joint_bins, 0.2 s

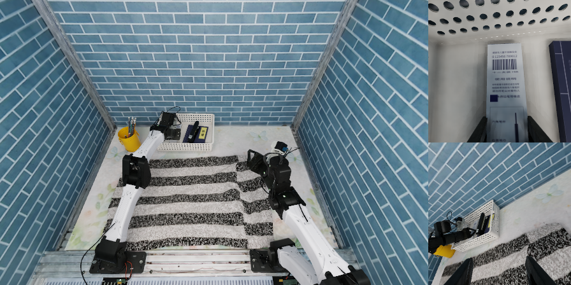R joints 11 53 36 1 -1 39, 341 -233 244, 94 21 -28, -1 -79 -61, 60. L joints -12 163 153 -41 -4 -5, 661 172 20, 63 -7 -78, -11 -99 0, 42. Camera -125 -60 871, 65 0 -76, 0 -100 0

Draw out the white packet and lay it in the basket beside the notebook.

128 128 128 128 128 128 168 128 127 126 129 128 128 86
